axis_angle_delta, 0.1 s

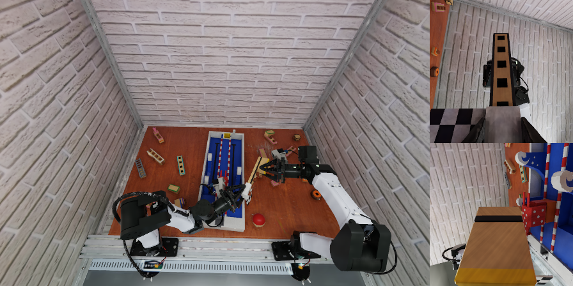R 261 -152 245, 18 94 -28, -9 -27 -96, 31. L 179 -67 229, 55 -81 20, 9 29 95, 37. Camera -118 50 890, 63 1 -78, 2 -100 1

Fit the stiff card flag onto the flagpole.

right position: 0.0 -0.1 -0.5; rotation: -0.83 -0.13 -0.54 1.5; gripper: 0.0
left position: 0.1 0.0 0.1; rotation: 0.29 0.31 0.90 3.0; gripper: 0.0
